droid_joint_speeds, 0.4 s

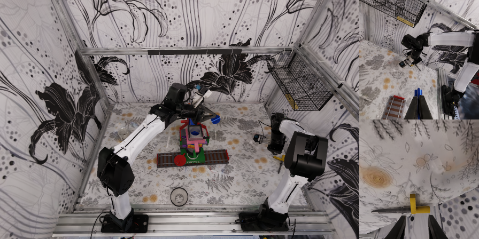R joints -17 112 78 -55 19 -74, 332 -467 60, -6 -32 -95, 83 -54 13, 32. L joints -32 105 102 -22 52 -7, 338 -81 361, 4 -96 -29, -90 -16 40, 3. Camera -129 58 897, 64 0 -77, -1 -100 -1

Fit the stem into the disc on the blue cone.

[0.00, -0.02, -0.03, 0.03, 0.01, -0.01, 0.66, 0.00, 0.00, 0.00, 0.00, 0.00, 0.00, 1.00]
